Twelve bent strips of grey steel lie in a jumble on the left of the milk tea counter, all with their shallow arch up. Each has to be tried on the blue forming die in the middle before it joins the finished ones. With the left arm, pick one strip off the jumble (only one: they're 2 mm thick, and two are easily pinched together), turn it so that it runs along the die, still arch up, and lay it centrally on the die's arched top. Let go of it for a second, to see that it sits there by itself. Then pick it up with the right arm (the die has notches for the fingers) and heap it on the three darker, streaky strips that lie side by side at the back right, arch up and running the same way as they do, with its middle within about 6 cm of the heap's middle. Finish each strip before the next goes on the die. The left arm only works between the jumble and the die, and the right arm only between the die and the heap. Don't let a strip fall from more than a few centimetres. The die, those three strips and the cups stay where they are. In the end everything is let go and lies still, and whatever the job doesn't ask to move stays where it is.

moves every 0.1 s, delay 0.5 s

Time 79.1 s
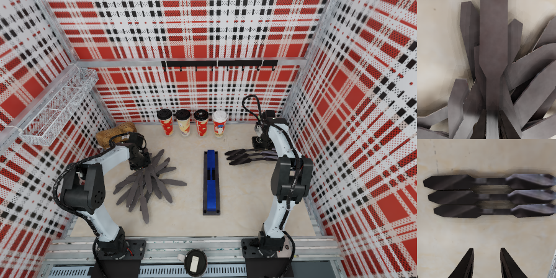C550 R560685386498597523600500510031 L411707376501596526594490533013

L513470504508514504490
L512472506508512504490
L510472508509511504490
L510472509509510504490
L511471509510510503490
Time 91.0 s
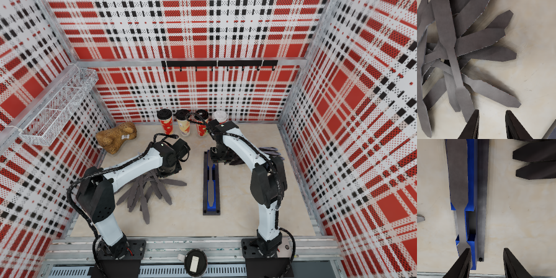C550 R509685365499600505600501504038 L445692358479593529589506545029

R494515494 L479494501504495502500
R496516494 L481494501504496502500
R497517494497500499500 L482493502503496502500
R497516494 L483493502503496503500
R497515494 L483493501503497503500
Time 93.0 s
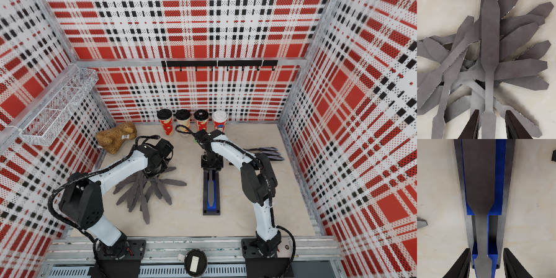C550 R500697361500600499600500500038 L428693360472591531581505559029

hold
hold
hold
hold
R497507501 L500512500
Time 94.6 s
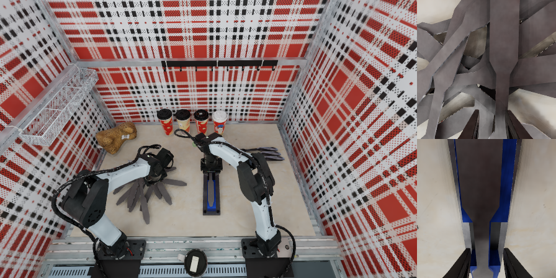C550 R499702359502600496600498501038 L426708357470591530581507559029

R500497501 L501504502
R500497500 L501502501
R500497500500500500462
R501497500500500500462
R500497500500500500485
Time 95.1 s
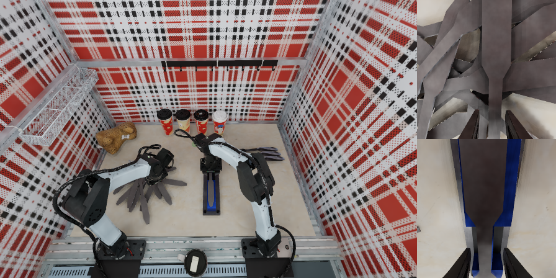C550 R499702360501600498600499501038 L427708359471590532581505559029

R501497500500500500487
R501497500500500500487
R500497500500500500487
R500497500 L500500500500500500471
R500497500 L500500500500500500471
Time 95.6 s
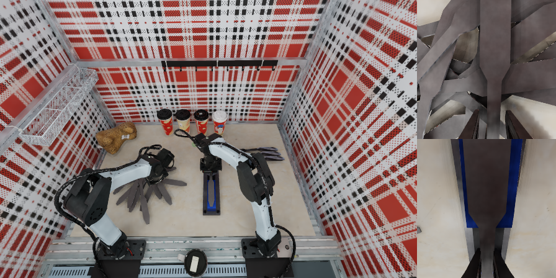C550 R498702360501600498600499500014 L427709359471590533581505559029

R500497501 L500500500500500500488
R500497501 L500500499500500500488
R500497501 L500500499500500500488
R500486502
R501474502
R510468505501506500490 L500488500
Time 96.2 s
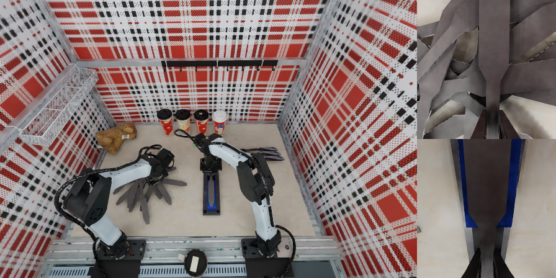C550 R499702360501600498600499500014 L427709359471590533581505559013

R520469507500513500490 L500476500
R531479507499520499490 L503468500498507498490
R539486511498525499490 L508463502497514496490
R541494513498528499490 L513465503497520494490
R539498514499528499490 L515470502496522493490
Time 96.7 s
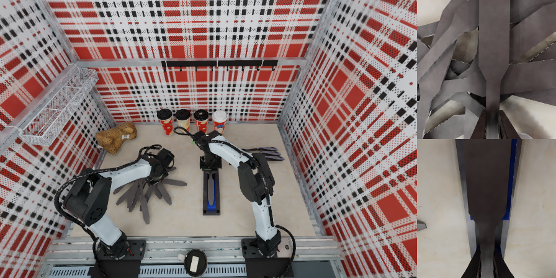C550 R498696362500600499600500500014 L427709359471590533581505559014

R536500514500528500490 L515477501495521493490
R536501514500528500490 L516480502496520493490
R536503514500529500490 L516481503497518492490
R537504514500529500490 L516481504499516492490
R537505513500529500490 L516481505499514492490
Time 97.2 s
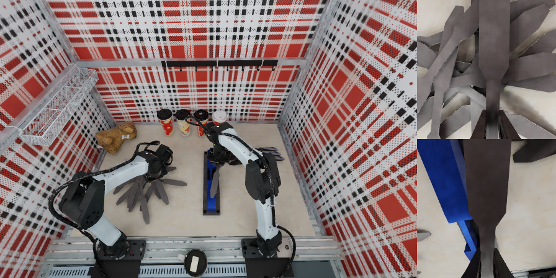C550 R511691366500600498596499472014 L428701359476592531588507546014

R536506514500528500490 L517481505500513492490
R535507515500528500490 L517481506500513492490
R534508516500528500490 L516482505500513492490
R531508516500526500490 L513484505501510493490
R528510516500524500490 L510485505502506494490
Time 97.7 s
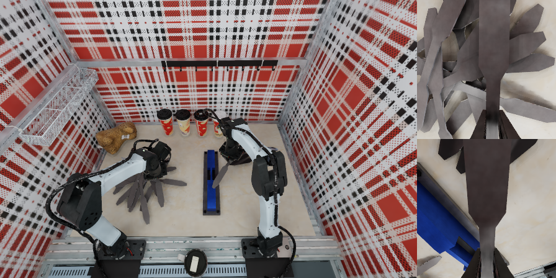C550 R525690372500600498580499439014 L431699358485595527596507527014

R523512514499520500490 L508486506502503495490
R520515512498517500490 L507486506503502495490
R517515511497514500490 L508486507503502495490
R515514509497512500490 L507487506503501495490
R513514508497511500490 L506488506503501495490
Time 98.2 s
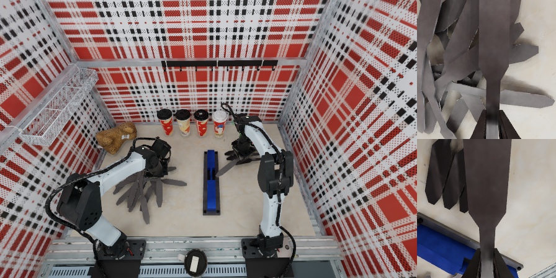C550 R538689377499600501555501417014 L434698358491596525599505515014

R512514505497509500490 L504491504503500496490
R508514503497507500490 L502494502502500498490
R508513503497506500490 L502496502
R509514504497507500490 L502498502
R511514505497507500490
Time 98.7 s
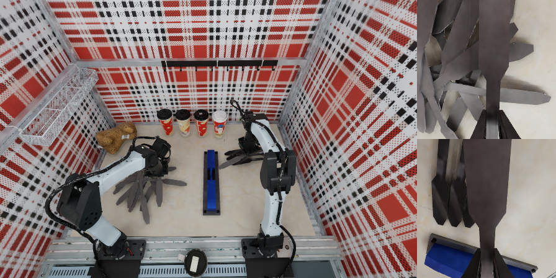C550 R545690381499600501540501408014 L436696359494596526599503514014

R512514506497508500490
R509514505496506500490
R506514503496504500490
R504514501496503499490
R504514500496502499490
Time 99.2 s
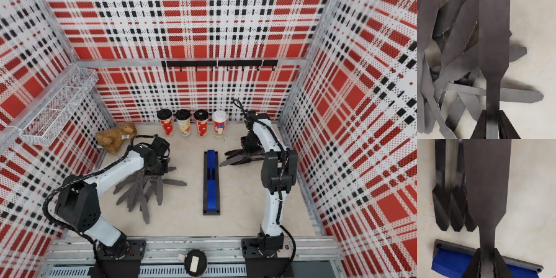C550 R547690382499600501533502406014 L436694359496596527599500514014

R504513500496502499490
R504513500496501500490
R504512500497501500490
R503507500
R502502500
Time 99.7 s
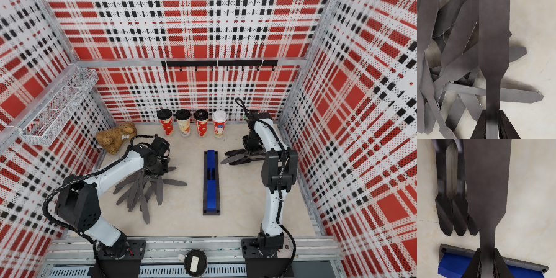C550 R548690383499600502529502404014 L436694359496596527599500514014

hold
hold
R509508509500503500490 L511498500500501500490
R519514519500507500490 L523495500
R523517525500508501490 L529495500500502500490
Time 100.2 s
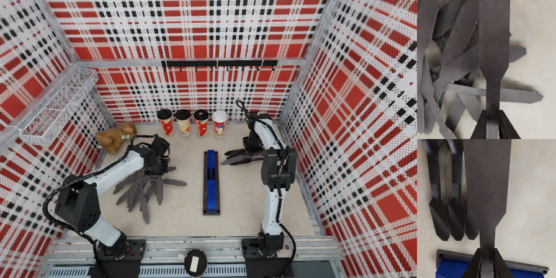C550 R549693383499600499528499404014 L436694359496596527599500514014

R524520528501510501490 L531499497498502502490
R520521528502510501490 L529503494496501503490
R516521527503509501490 L526503494496500504490
R511524525503507501490 L527503494497500504490
R507527522503505501490 L526503494497500504490
R502524518503503501490 L526504494497500504490
